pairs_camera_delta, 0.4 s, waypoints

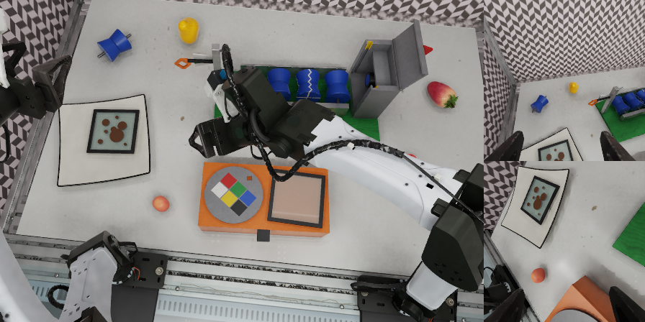R -63 -51 700, -64 4 77, 72 -31 62, 82. L -294 -155 513, 28 -74 60, 95 29 -9, 70. Camera 799, 1 -33 -94

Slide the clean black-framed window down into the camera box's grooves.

R: position x=+81 y=+58 z=-6 rotation rx=+10.2 ry=+6.0 rz=-31.5 grip=+1 | L: rotation rx=+0.1 ry=+0.1 rz=+0.1 grip=-1
